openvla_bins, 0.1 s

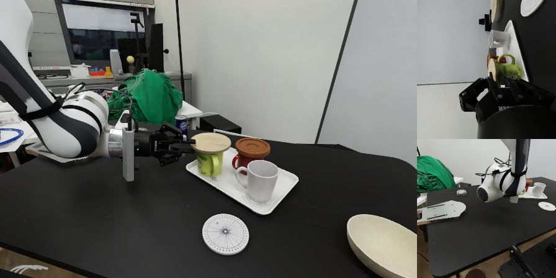R -52 22 604, 98 7 19, -14 90 40, 29. Camera 392, 3 -90 -43

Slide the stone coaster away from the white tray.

128 128 128 128 128 128 81
